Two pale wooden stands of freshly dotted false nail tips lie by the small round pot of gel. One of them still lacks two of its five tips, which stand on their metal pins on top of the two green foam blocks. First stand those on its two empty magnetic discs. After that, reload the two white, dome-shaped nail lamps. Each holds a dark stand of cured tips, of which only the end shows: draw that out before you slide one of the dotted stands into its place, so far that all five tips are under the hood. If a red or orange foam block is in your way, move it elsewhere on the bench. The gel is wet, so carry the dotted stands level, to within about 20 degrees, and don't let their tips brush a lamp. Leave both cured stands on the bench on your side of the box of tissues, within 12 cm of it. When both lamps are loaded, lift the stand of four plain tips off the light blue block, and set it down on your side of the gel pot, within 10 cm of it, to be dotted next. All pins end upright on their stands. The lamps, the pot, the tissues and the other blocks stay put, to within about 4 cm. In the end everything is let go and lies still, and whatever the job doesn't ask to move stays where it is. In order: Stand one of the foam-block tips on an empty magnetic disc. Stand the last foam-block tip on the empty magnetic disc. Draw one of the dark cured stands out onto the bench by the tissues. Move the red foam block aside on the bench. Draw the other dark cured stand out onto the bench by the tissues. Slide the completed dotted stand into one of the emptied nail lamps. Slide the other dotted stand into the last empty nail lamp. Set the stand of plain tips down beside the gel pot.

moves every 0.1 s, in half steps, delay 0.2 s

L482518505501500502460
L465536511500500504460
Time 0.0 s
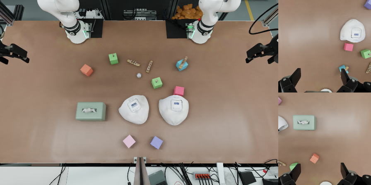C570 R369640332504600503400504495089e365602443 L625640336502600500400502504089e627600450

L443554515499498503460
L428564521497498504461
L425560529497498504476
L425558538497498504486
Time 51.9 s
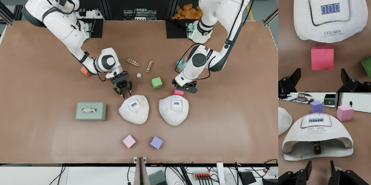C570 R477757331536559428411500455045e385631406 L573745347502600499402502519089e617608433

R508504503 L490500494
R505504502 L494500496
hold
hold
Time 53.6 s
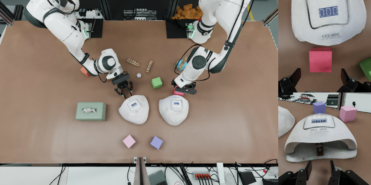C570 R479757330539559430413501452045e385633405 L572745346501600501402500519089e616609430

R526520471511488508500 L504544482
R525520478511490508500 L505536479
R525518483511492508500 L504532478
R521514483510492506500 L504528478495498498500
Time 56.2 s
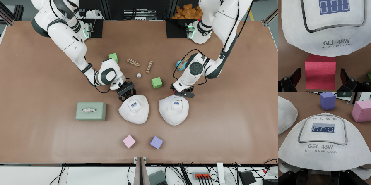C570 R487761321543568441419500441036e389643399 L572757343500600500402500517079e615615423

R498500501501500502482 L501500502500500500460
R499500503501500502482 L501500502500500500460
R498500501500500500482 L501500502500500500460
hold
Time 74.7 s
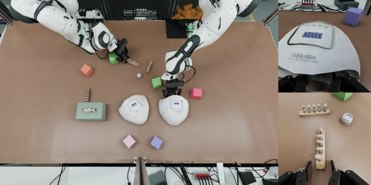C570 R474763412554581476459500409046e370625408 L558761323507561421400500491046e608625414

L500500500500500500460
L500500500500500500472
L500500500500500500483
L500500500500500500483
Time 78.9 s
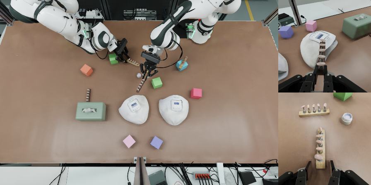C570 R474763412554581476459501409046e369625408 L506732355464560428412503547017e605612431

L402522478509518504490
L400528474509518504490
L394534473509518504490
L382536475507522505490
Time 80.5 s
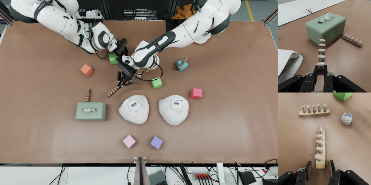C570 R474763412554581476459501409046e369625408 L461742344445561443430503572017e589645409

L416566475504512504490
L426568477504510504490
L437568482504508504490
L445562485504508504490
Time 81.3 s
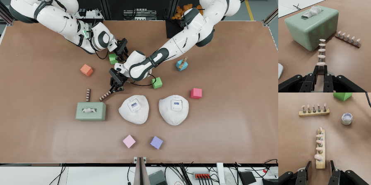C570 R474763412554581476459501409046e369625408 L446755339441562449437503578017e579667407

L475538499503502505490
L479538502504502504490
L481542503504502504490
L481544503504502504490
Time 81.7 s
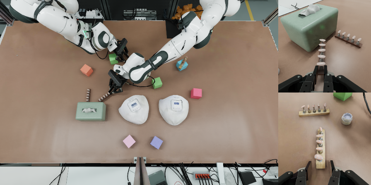C570 R474763412554581476459501409046e369625408 L444757338440562450438503578017e578673408

L482540505504502504490
L482534505503502505490
L483528506503502505490
L483524506503502505490
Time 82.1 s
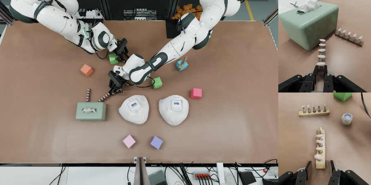C570 R474763412554581476459501409046e369625408 L444760337440562450438503578017e577675408

L485522505503502505490
L485522505
L487520502
L491514496
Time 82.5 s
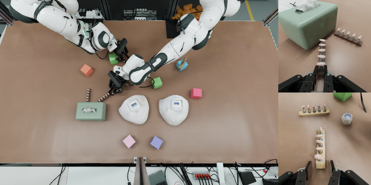C570 R474763412554581476459501409046e369625408 L443761338439562451438502579017e577677408

L495502491
L500500491
L504500496
L504500498
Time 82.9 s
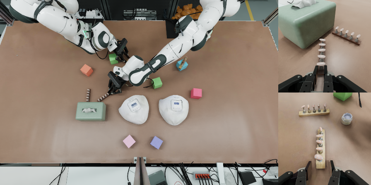C570 R474763412554581476459501409046e369625408 L441763339437561452439500579017e576681409

L504500500
L504500500
L504500500
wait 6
L503500501501500497529
L504500503501500497529
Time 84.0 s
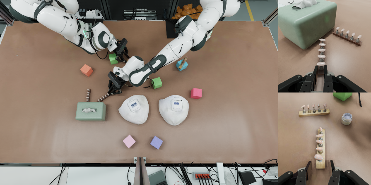C570 R474763412554581476459501409046e369625408 L441763338438561451439500579017e575681409

L502500504501500497529
L500496504500500500519
L497492504500500500506
L496490502
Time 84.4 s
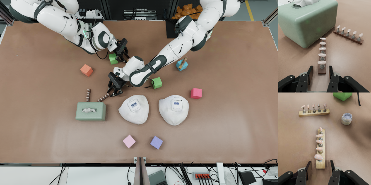C570 R474763412554581476459501409046e369625408 L442764338438562452439500579043e576681409

L496490502
L498494501
hold
hold
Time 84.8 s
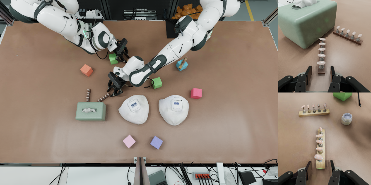C570 R474763412554581476459501409046e369625408 L442763338438562452439501579046e576681409

hold
hold
L507476505
L514450511
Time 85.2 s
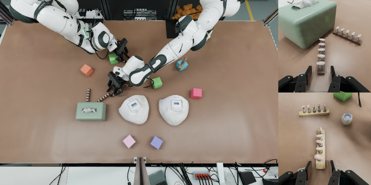C570 R474763412554581476459501409046e369625408 L442763338438562452439501579046e576680409

L545430527504494496500
L578416539509488491500
L600428548511486486500
L615444554512484483500
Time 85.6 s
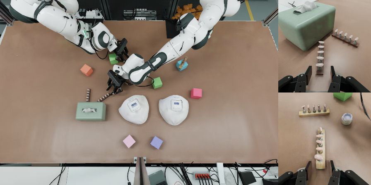C570 R474763412554581476459501409046e369625408 L443758340439562452438499578046e577673409

L620462556513484482500
L592480545512486485500
L587484543513486487500
L585484544514484488500
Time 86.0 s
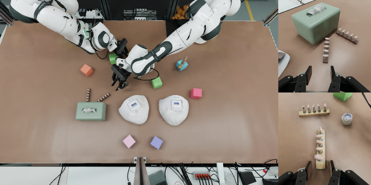C570 R474763412554581476459501409046e369625408 L455749346447569451433501574046e584652408

L589478547514484488500
L569478535512488492500
L571474538508486494500
L571474543508486494500
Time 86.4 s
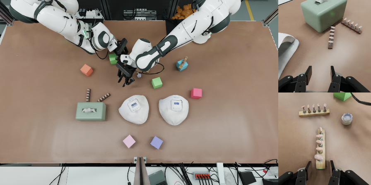C570 R474763412554581476459501409046e369625408 L467748353455575452428500569046e589641411

L577474551508482494500
L560474539507486496500
L559472542504486500500
L562474547503484501500
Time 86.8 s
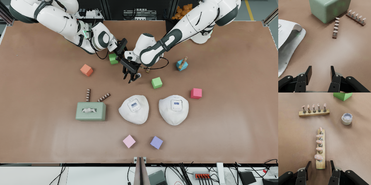C570 R474763412554581476459501409046e369625408 L477747360461579453424501565046e594632414

L568476555503482501500
L552476541501486502500
L551474544499488503500
L550472546498486505500
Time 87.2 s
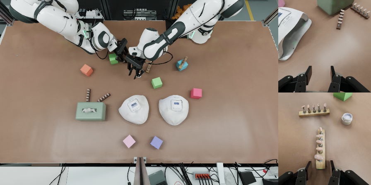C570 R474763412554581476459501409046e369625408 L486746368466582453420501560046e597625419

L557476554496486506500
L540474540496488506500
L540474545494490505500
L541474546493488508500
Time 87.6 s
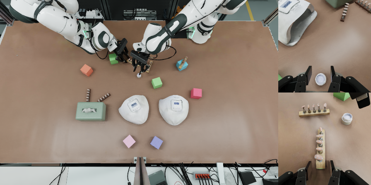C570 R474763412554581476459501409046e369625408 L495747376469582452417501556046e600618425

L546476555491488509500
L532476542493490508500
L532474546491490509500
L532474549491490509500
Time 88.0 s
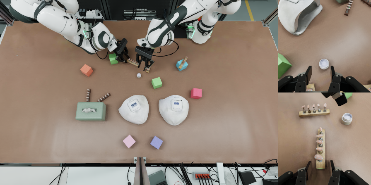C570 R474763412554581476459501409046e369625408 L503747385472582450414502551046e601613431

L537478560490490512500
L523476546491492509500
L524474548489492510500
L523472551489492510500
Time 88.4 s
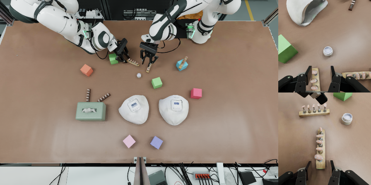C570 R474763412554581476459501409046e369625408 L511749394474580447411502546046e603609437

L523474555490492512500
L515474548490494512500
L506478539490496512500
L499482530490496512500
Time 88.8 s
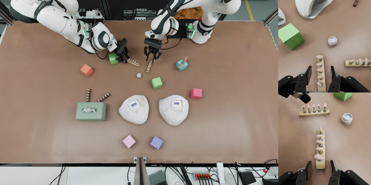C570 R474763412554581476459501409046e369625408 L519750402476579443409503542046e604606444

L493488526493496513500
L487490522495498512500
L481490521496500511500
L477486516496500511500
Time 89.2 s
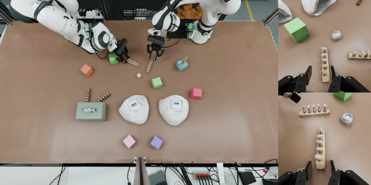C570 R474763412554581476459501409046e369625408 L524751407478577440408504539046e604605448

L474486515496500511500
L474486515496500511500
L472488516496500511500
L470488515497502513500
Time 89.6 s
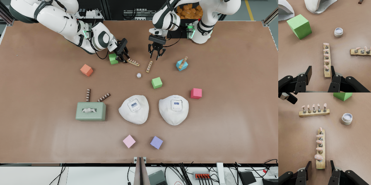C570 R474763412554581476459501409046e369625408 L526753409479576439407504538046e603605448

L466486513497502513500
L464484509499502512500
L463482507498502510500
L462482506500502509500
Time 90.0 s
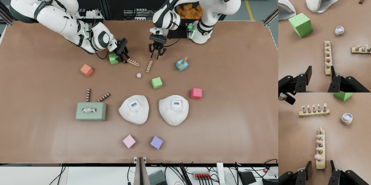C570 R474763412554581476459501409046e369625408 L528753411479575438407504537046e603605449

L461482506500502509500
L462482504500502509500
L469484500500502509500
L481490498
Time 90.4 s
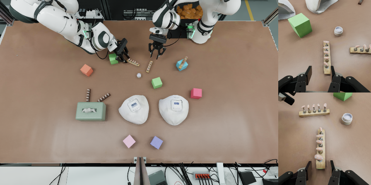C570 R474763412554581476459501409046e369625408 L526753411478575438407503537046e603605449

L493496499
hold
hold
hold
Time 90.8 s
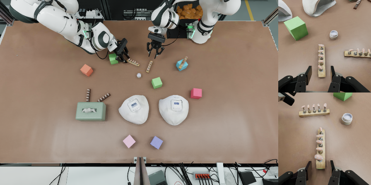C570 R474763412554581476459501409046e369625408 L523751411475574437407500537046e602605449

hold
hold
L504500498
L505500497
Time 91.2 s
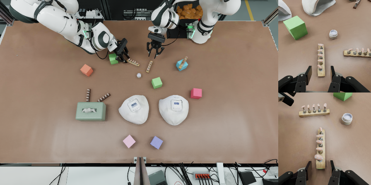C570 R474763412554581476459501409046e369625408 L522751412474574438407500538046e603604449

L505500497
L505502497
L505502497
L504502498
L504502500
L503502501
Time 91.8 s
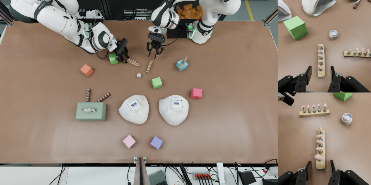C570 R474763412554581476459501409046e369625408 L522751411474574438407499538046e603604450

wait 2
R500500500500502500460
R500500500500502500460
R500500500498502501460
R500500500498500501471
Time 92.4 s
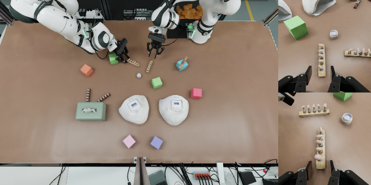C570 R474763412554581476458501409036e369625408 L523751411475574438407500538046e603604450

R500500500498500501478
R499500498498500501478
R499502498498502501478
hold
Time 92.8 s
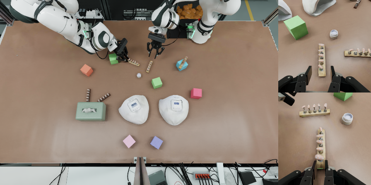C570 R474763412554581476459501409022e370625408 L523751411475574438407500538046e603604450

hold
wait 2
R497476495 L500512500
R495450491 L499526498499496498500
R492436466501512502490 L499534498
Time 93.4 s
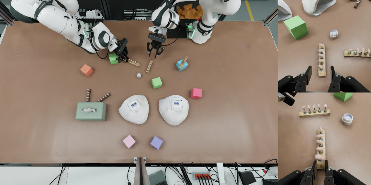C570 R475763412554581476458500409022e370624408 L523751411474574438407500538046e603604449

R485430443501522502490 L499544498500492500500
R477438429501524502490 L495550503502492499500
R476448418501528502490e482458549 L493552504502492499500
R479456414503530501490 L488552504504494498500
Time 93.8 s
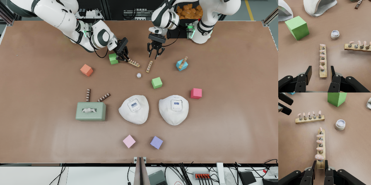C570 R475757407552581472452500412022e369620413 L524752410475573437407500536046e602605448

R482462411504532498490 L484550504
R483468408504528498490 L481546503
R484474405504528498490 L482544500502496499500
R483478401504526498490 L482544500
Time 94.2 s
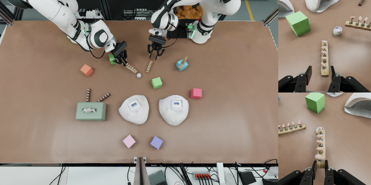C570 R471751394546580462439498421022e368615419 L525756411477574437406500535046e600607444

R483486399504522500490 L483542502
R484494398504518500490 L483542502
R484500398504516500490 L483540502
R489508403506512499490 L483536502e478534453
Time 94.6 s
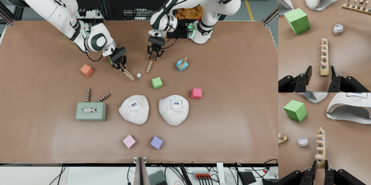C570 R469748379541580456427499431022e367614420 L524759410477574437406500534046e599609441

R493516407506508499490 L485532501e482532455
R499524418508506498490 L486528503
R503528440510502497490 L487524505
R505540453513500498490 L486522503
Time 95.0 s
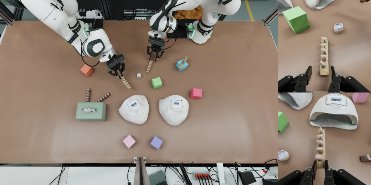C570 R465747364535579450421496439022e367615418 L524761410477574436406501534046e597611439

R508546462513498498490 L486520503
R508546467511498499490 L487522505
R510546470510498497490 L492522506
R508542476508498498490e478554448 L498518505
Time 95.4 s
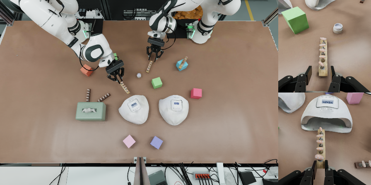C570 R464749356534579449419497441022e366619414 L523761410477573436406501534046e597612437

R507540479509496500490 L502510504
R505538479507496501490 Le505504488
R503538480507496501490 L503494501e508500494
R501538479507498501490 L502492499
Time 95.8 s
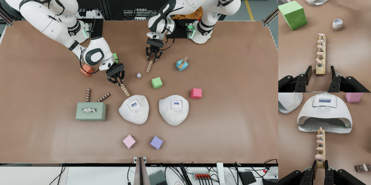C570 R465751352534579450419498442022e365622410 L522765411478575437406500533046e596614434

R501536484507498501490 L504494500
R504534489507496501490 L507498501
R504530494507496501490 L507498501
R503528496507496501490 L507498501
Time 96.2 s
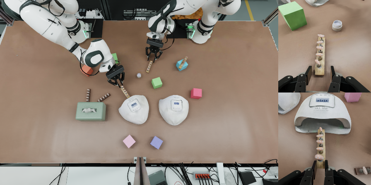C570 R465753350534580450418499443022e365624408 L522764410478575437405499532046e596615433

R501528497507496501490 L507498501
R499528498505496502490 L504496500
R500526500505496502490 L502496499
R503522501504496500490 L501496497
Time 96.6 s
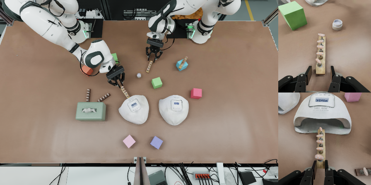C570 R465754349534580450418499443022e364625407 L522764411478575437406500533046e596615433

R503512501 L501496497
L501496497
R497496499 L502496499
R496492500 L500496500
